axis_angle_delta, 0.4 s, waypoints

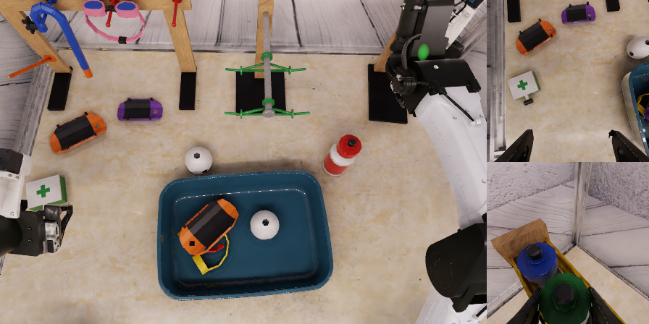R 595 -367 245, 65 -62 -43, -70 -71 -4, 47. L 255 327 224, 54 -4 -84, -8 -100 0, 79. Camera 154 -4 754, 34 1 -94, 2 -100 0

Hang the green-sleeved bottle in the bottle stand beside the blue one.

right position: -0.1 -0.2 0.2; rotation: 0.02 0.61 -0.80 0.7; gripper: 5.3
left position: 0.0 0.0 0.0; gripper: 7.9
